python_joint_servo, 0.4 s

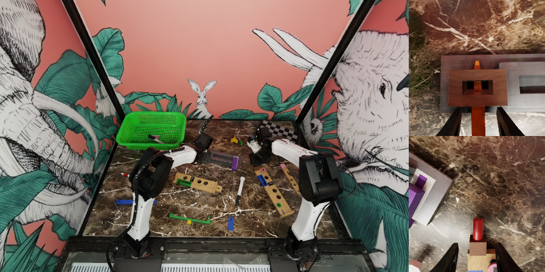R joints 13 108 74 -41 -1 -8, 390 -219 56, 23 6 -97, 34 -94 2, 43. L joints -33 119 79 -20 -10 -16, 429 58 40, 49 -13 -86, -24 -97 0, 42. Camera -122 54 879, 64 0 -77, 1 -100 1
right.servo_j([0.220, 1.890, 1.285, -0.715, -0.024, -0.142])
right.gripper.move(0.043)
left.servo_j([-0.572, 2.083, 1.382, -0.348, -0.177, -0.283])
left.gripper.move(0.042)

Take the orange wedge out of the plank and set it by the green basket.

left.servo_j([-0.572, 2.080, 1.386, -0.355, -0.179, -0.283])
left.gripper.move(0.000)
